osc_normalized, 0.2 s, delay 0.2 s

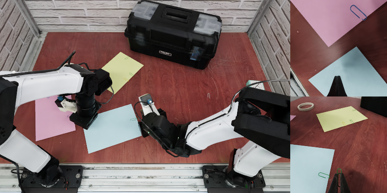R 218 -4 54, 76 42 -49, 47 -88 -1, 7. L 177 209 41, -15 18 -97, 91 -36 -21, 0. Camera -118 -6 707, 53 0 -85, 0 -100 0

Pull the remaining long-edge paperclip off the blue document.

[0.093, -0.156, -0.002, -0.012, 0.008, -0.083, 1.00, -0.001, -0.001, 0.003, 0.009, -0.008, 0.002, 1.00]
